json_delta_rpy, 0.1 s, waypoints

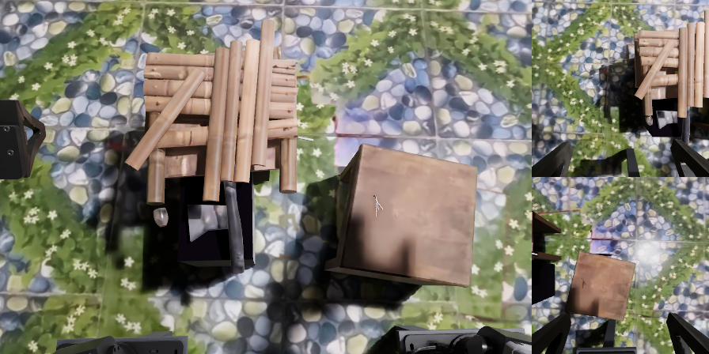R 274 -330 576, 45 -2 -89, -2 -100 1, 92. L 275 326 587, 50 0 -87, 0 -100 0, 92. Camera 120 51 943, 28 -2 -96, -2 -100 1

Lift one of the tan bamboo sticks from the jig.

{"right": {"position": {"x": 5.8, "y": 6.7, "z": -5.9}, "grip": 0.71}, "left": {"position": {"x": 3.2, "y": -3.2, "z": -9.4}, "grip": 0.56}}
